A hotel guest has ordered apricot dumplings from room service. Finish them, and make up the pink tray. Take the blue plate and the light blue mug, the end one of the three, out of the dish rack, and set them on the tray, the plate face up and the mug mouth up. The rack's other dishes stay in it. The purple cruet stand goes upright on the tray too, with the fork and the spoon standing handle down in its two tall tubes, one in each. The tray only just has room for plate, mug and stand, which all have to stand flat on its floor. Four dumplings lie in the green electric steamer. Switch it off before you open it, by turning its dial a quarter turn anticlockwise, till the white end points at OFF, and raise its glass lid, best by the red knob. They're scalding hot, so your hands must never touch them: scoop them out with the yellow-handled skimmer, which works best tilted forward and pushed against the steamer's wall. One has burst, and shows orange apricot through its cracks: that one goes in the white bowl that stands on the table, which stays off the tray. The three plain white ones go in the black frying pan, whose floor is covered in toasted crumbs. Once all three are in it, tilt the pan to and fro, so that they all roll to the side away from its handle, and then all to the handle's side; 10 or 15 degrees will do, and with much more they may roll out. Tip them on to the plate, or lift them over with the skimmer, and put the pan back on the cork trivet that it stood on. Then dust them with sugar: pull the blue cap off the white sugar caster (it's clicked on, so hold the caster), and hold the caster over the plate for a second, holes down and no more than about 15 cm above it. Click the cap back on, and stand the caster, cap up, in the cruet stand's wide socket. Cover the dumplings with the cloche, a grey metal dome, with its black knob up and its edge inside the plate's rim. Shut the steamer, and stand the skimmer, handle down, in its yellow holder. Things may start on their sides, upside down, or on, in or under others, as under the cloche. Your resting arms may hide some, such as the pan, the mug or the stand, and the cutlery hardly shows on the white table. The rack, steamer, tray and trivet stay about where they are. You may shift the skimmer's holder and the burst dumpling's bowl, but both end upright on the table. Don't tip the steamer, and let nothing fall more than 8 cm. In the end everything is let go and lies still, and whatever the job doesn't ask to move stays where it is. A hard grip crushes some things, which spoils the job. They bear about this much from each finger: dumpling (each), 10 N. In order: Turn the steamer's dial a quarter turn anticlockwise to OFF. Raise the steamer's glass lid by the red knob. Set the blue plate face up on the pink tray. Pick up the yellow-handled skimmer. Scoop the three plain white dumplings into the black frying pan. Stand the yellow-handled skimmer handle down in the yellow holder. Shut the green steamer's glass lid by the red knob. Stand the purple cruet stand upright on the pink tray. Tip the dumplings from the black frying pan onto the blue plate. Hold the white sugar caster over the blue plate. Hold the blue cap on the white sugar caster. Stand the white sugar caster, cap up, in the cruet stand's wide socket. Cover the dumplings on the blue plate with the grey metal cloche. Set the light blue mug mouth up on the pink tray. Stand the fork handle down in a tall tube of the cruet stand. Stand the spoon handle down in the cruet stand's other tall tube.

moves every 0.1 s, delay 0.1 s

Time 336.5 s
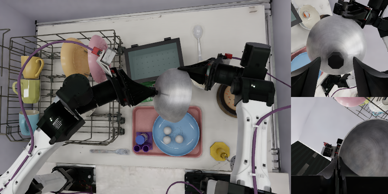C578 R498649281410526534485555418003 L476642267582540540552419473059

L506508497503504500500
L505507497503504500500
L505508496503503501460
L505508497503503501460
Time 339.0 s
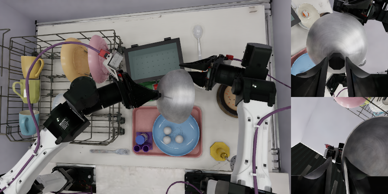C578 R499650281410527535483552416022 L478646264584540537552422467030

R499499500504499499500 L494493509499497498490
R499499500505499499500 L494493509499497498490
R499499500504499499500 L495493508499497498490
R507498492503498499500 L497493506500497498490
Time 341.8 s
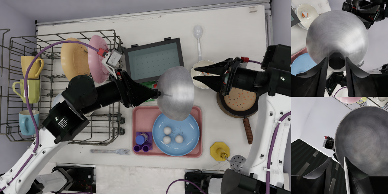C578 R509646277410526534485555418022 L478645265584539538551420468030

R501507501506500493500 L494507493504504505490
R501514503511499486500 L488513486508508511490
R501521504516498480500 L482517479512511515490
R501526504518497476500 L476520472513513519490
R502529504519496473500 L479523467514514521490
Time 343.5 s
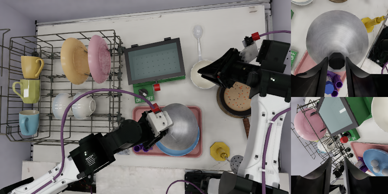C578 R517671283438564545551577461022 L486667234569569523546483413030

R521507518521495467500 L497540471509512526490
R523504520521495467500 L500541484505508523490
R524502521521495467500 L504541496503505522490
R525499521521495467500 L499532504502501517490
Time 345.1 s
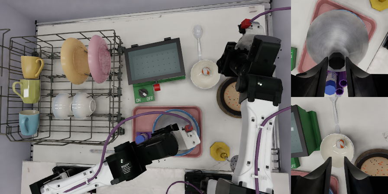C578 R534678293481576562596527497022 L490681228551583521537500407030

R510479511511501487500
R508480510510502490500
R507481510509503492500
R506481510509503493500
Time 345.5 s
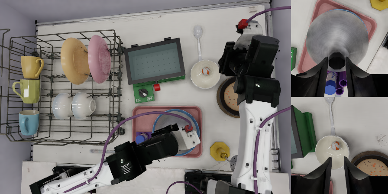C578 R535678293484576564598521500022 L490682228551584521537500407030

R506481509509503493500 L501497500
R504482508508502494500 L501496500
R503487506506502496500 L501496500
R502494504503501498500 L501496500
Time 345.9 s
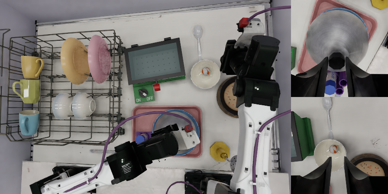C578 R536674295488572568599517499022 L490682228550584521537500407030

R502501502 L501497500
R500504500 L501499500
R500505499 L502500500
R499505499
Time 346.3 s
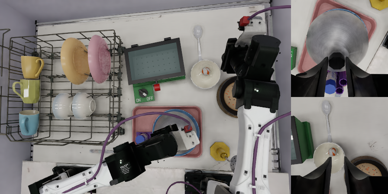C578 R537672296490570570599515499022 L489681228551583521537500407030

R499505499
R499504500 L502501501
R499503500
R499503500
R499503500
R500503500
R500503500
R500502500
R499502500
R499502500
R500502500
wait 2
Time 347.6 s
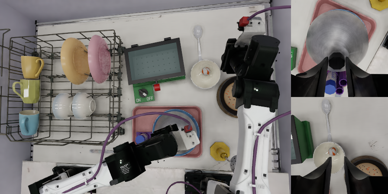C578 R536673296490571570599515499022 L490681228551583521537500407030

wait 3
L498507499498500504490
L495513497497500508490
L497520497495500511490
L496529496494500514490
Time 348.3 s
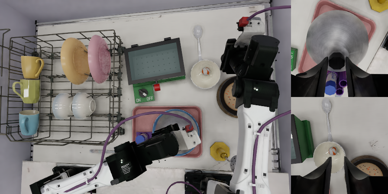C578 R536674296489571569599516499022 L491681228551584521537500407030

L497533495493500516490
L497534495494500516490
L500530496495500513490
L501527497496500511490
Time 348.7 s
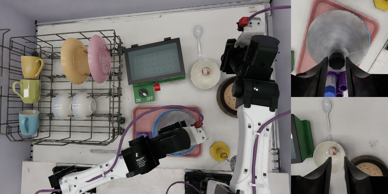C578 R536674296489571569599516499022 L495689229543589517537500407030

L498525498496500509490
L496523498497499508490
L490522495497499508490
L487519494497499508490
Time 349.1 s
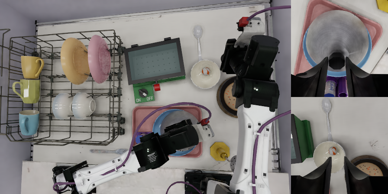C578 R536674296489571569599516499022 L497694230541590516536500407030

L487519494497499507490
L487518494497499507490
L487519494497499507490
L487518494497499508490
L487519494497499508519
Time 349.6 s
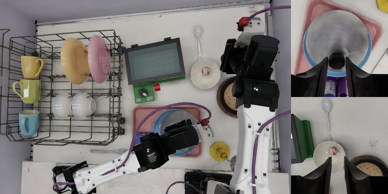C578 R536674296489571569599516499022 L497694230541590516536500407030

L487518494497499508519
L487518495497499507518
L490513496498500506500
L493507497498500504500
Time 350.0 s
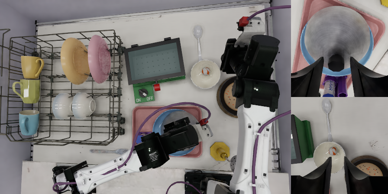C578 R536673296489571569599515499022 L495698229536592515537500407048

L497502499
L498501499
L494494498499500502500
L489486496499500502500
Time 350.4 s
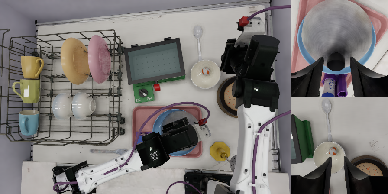C578 R536673296489571569599515499022 L494699228534593514537500407048

L489475496
L491465496501500499500
L495460498502500496500
L498460499503500494500
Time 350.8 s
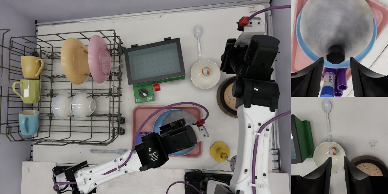C578 R536673296489571569599515499022 L491697227530595512537500407048

L498466499502500495500
L499468500502500494500
L501469501503500494500
L501472501502500494500
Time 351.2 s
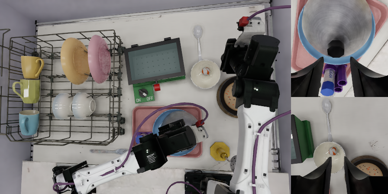C578 R536673296489571569599515499022 L490695226530595512537500407048

L501473501502500494500
L502473501503500494500
L503474501503500494500
L503480501502500495500
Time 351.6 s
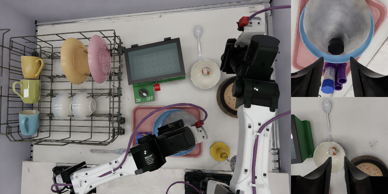C578 R536673296489571569599515499022 L490690226532594513537500407048

L502490501501500497500
L500502500
L500508500
L499509500
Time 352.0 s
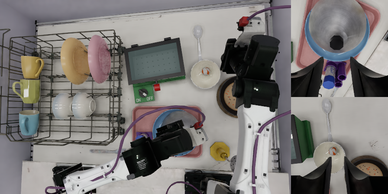C578 R536673296489571569599515499022 L490686227536592515537500407048

L499509500
L499509500
L500507500
L501505500
L502504501
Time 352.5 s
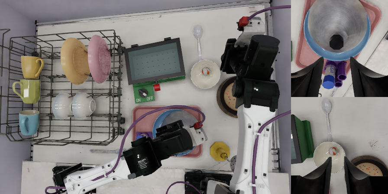C578 R536673296489571569599515499022 L490687226535593514537500407048

L502504501
L501503501
L501503501
L500503500
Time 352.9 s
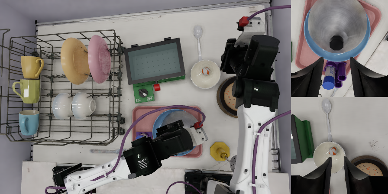C578 R536673296489571569599515499022 L490687227535592514537500407048

L500503500
L510501504503500493500
L520499509505500486500
L521496509507500480500
L524481510510500473500
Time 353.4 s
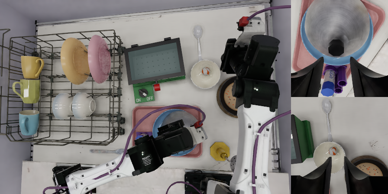C578 R536673296489571569599515499022 L491696227536592515537500407048

L519473509511500471500
L517472508511500470500
L513482507508500476500
L508493504505501482500
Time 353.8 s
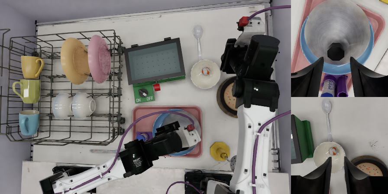C578 R536673296489571569599515499022 L490696226551583521537501407048

L513495505504501486500
L514495505503501489500
L516488507502500491500
L515488506502500492500
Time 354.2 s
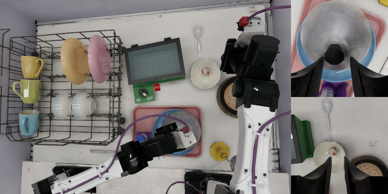C578 R536673296489571569599515499022 L491700227557579523537500407048

L511490504501501495500
L509491504501501496500
L507492503500501496500
L507492503500501496500
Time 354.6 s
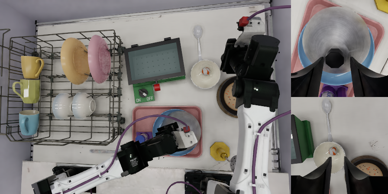C578 R536673296489571569599515499022 L492699227558578523537500407048

L507492503500501496500
L507493503500500497500
L506493503500500497460
L505493504501500498460
L505494503500500498466
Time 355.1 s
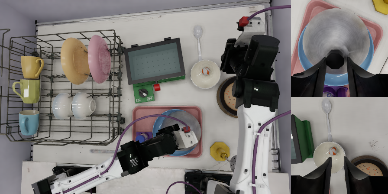C578 R536673296489571569599515499022 L493699227559577522536499407030

L505495502501500498471
L504495502501500498471
L502495502501500499471
L503492502
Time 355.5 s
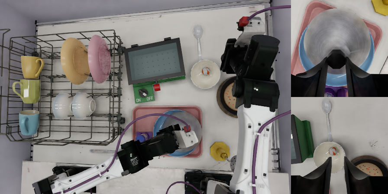C578 R536673296489571569599515499022 L493698227560577522536499407030

L503489502
L496492500
L487498496
L479504493498500505490
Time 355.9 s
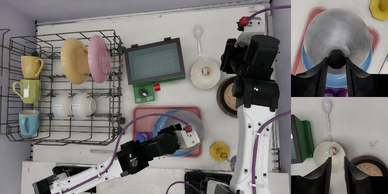C578 R536673296489571569599515499022 L495695228562575523536499407030

L474506491498500507490
L475502491498500507490
L481498493498500508490
L486496495498500509490
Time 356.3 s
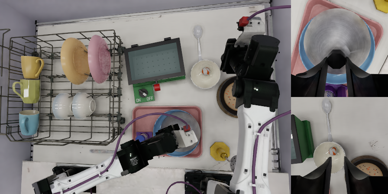C578 R536673296489571569599515499022 L492699227558579521536498407030

L490496497497500511490
L496498499497500511490
L496506499498500510490
L492513497498500511490
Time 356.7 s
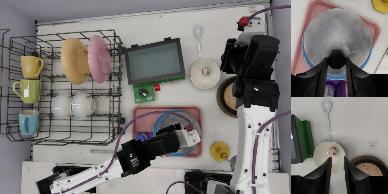C578 R536673296489571569599515499022 L494694228555581520537498407030

L491513496498500511490
L496508499498500509490
L497504500499500507490
L494504499500500506490
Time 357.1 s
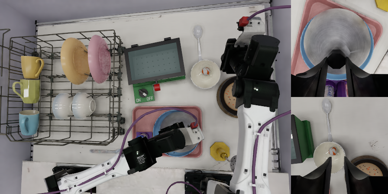C578 R536673296489571569599515499022 L495697228550585518537498407030

L490505497500500506490
L490506497500500505490
L491505498500500505490
L492505498500500504490
